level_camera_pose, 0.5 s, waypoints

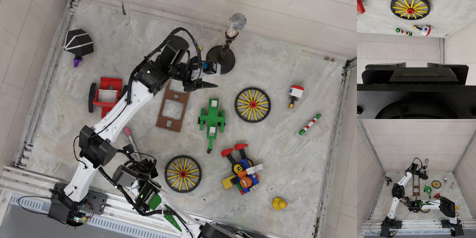R -143 1096 -17, -20 88 44, -91 0 -42, 29. L 116 921 249, 90 42 -11, 11 2 99, 34. Camera 1139, 0 99 13, 100 0 0
R464774246480588544409500458029 L529730312590542489511502599034

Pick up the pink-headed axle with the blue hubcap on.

R462781250480587544409500459028
